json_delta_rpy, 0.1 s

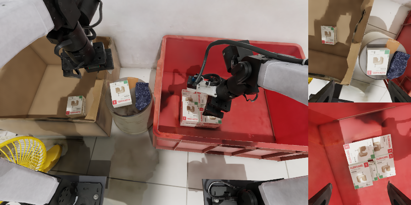R 300 -176 202, 11 24 -96, 96 -28 4, 84. L 333 190 321, 13 2 -99, 24 -97 1, 83. Camera 46 6 730, 43 1 -90, 3 -100 0

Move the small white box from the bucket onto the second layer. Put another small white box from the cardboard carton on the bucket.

{"right": {"position": {"x": 0.3, "y": 11.4, "z": 9.7}, "rotation": {"roll": 0.1, "pitch": 0.4, "yaw": -2.5}, "grip": 0.92}, "left": {"position": {"x": 0.3, "y": 8.8, "z": -1.4}, "rotation": {"roll": 0.2, "pitch": 0.0, "yaw": -0.2}, "grip": 0.91}}
